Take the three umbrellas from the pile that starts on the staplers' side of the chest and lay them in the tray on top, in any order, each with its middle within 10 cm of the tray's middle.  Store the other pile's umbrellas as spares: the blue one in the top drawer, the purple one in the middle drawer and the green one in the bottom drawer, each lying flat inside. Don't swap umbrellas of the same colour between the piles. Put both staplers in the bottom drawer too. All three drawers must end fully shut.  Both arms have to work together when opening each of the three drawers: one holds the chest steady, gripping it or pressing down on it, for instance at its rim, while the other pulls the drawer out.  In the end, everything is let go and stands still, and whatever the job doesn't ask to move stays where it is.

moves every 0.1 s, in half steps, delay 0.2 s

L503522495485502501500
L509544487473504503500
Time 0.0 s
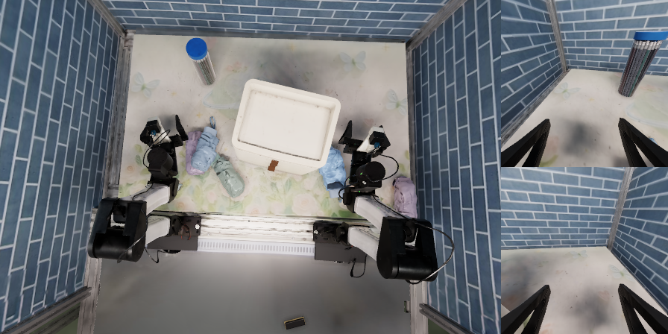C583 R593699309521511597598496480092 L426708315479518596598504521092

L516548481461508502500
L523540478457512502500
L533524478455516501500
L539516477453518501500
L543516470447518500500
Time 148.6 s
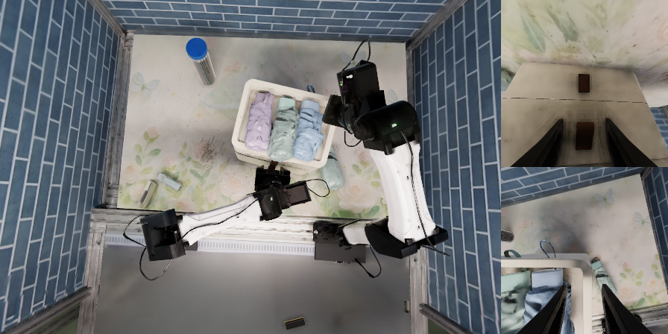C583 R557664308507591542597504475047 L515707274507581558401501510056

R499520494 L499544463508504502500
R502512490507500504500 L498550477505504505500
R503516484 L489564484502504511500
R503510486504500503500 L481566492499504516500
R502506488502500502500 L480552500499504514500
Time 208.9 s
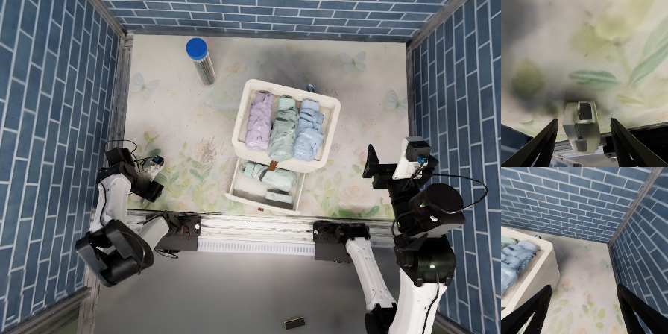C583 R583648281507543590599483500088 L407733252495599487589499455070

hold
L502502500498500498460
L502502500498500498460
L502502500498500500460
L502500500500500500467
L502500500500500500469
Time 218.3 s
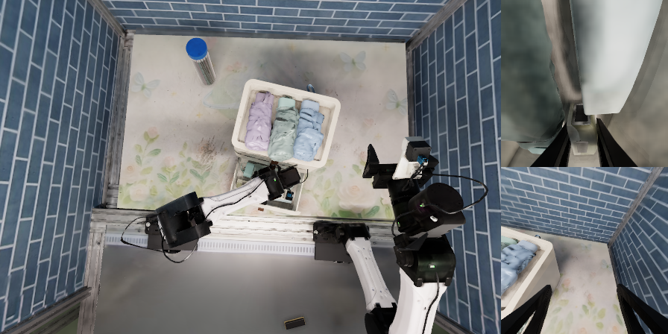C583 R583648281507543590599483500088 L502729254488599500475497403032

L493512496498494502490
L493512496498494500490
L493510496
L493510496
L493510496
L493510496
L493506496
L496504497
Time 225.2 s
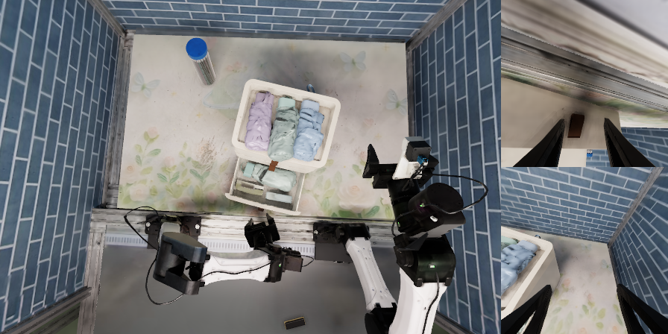C583 R583648281507543590599483500088 L505723231494585552405511472053

L504498503504504501500
L504496503504504501500
L504496503504504501500
L504496503504504501500
L507496507504506501500
L510496510504508501500
L516496524504510501500
L520496535504510501500
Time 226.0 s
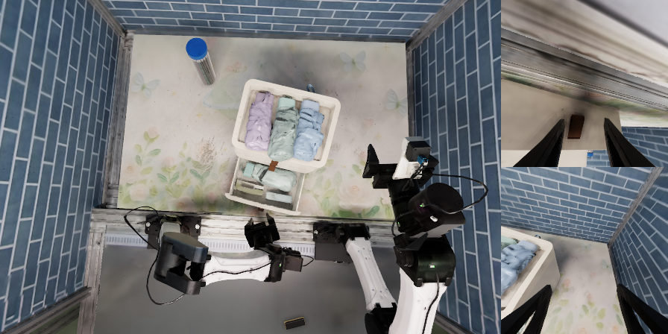C583 R583648281507543590599483500088 L505723232494585552404510473053

L524496556504510501500
L525494568506510501500
L527492579506512501500
L529490587508512502500
L530490594508514502500
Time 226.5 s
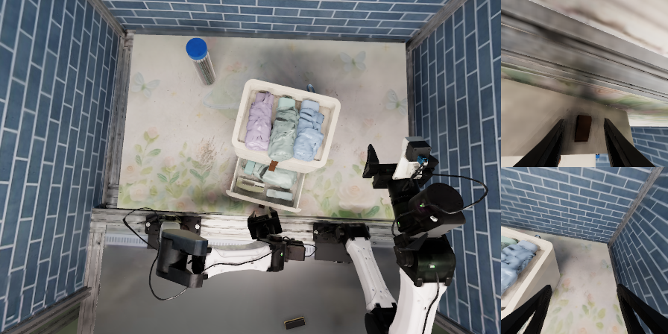C583 R583648281507543590599483500088 L508724240495585552403509477053

L532488596508514500500
L532486594508512500500
L533486590508512500500
L530486565508510500500
L529488557509508498500
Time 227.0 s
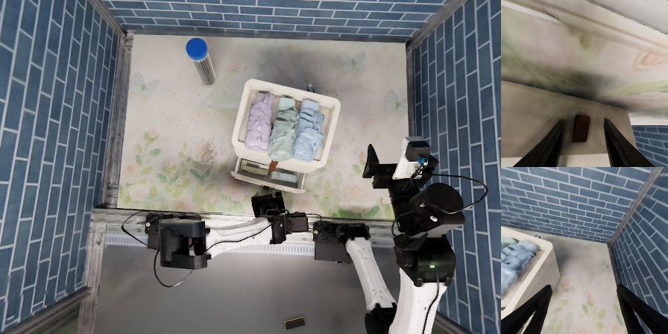C583 R583648281507543590599483500088 L511723257496585553402507481053

L528490553509506498500
L525490546507504497500
L527492546507502495500
L526492542505504495500
L525494538505504495500
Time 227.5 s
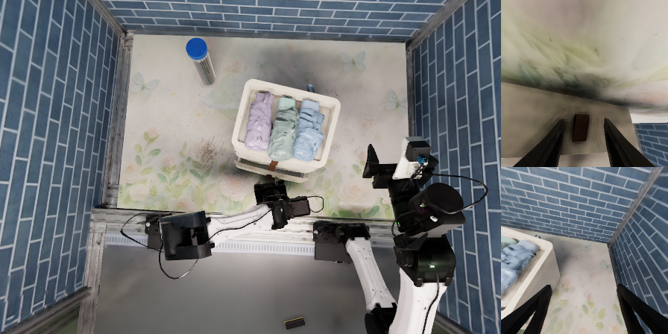C583 R583648281507543590599483500088 L513723266496584554402507483053

L524492535505502495500
L522494533505502495500
L520494531505500497500
L518494530505500497500
L519492528505500495500
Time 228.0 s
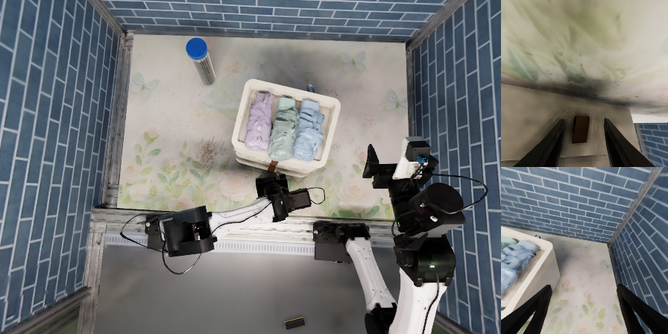C583 R583648281507543590599483500088 L514724270497584555401506484053

L515492527505500495500
L516492524505500495500
L515492519
L513492517
L513492517
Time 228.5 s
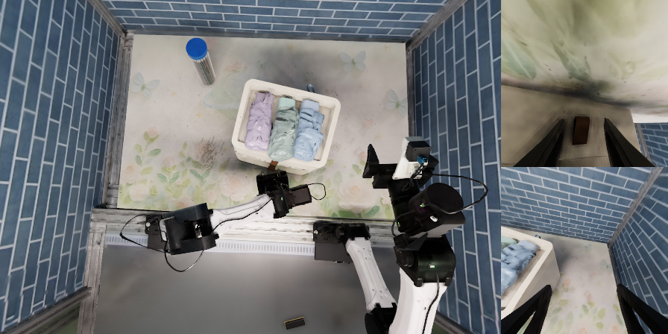C583 R583648281507543590599483500088 L514724272497584555401506485053

L513492517
L511492516
L513492517
L513492517503498496500
L513492517503498496500
L513492517505498495500
L513492517505498495500
L513492517505498495500
L513492517505498495500
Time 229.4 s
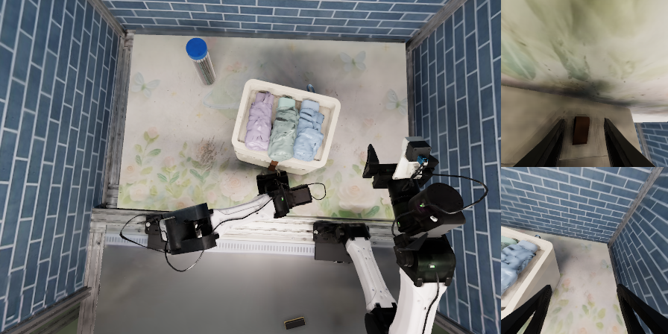C583 R583648281507543590599483500088 L514724272496584555401505485053

L500492500501494496506
L489490484498490498506
L475480460492488498517
L466468438490488498514
L462462433488490500507
L455448420484490497516
L446442416480488496516
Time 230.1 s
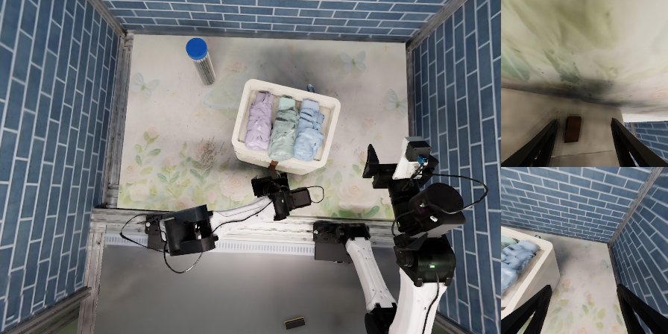C583 R583648281507543590599483500088 L511723268493585553402504480072

L445444420480490496512
L448448424482492496500
L460464445486494497500
L469476461490494500500
L478488477492496500500
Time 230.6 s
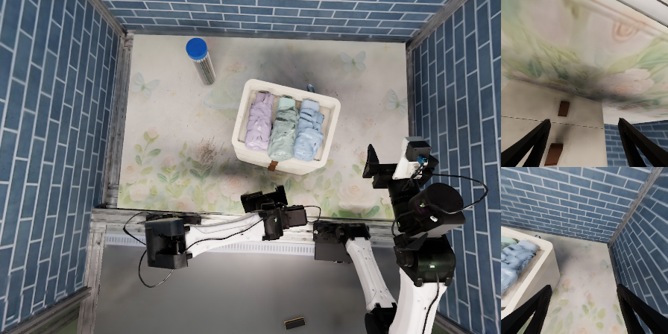C583 R583648281507543590599483500088 L505712254495589545403506476091

L483492484494496501500
L488490487
L490490488
L490490488
L492490488
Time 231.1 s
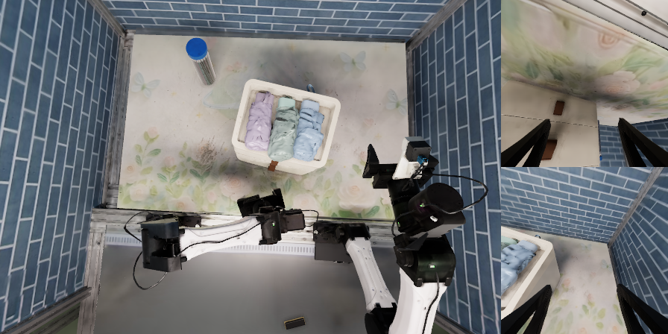C583 R583648281507543590599483500088 L503712252493590544403505475091

L492490488
L492490488
L492490488
L494490489
L494490489
L494490491
L496490491
L495490493
L495490493
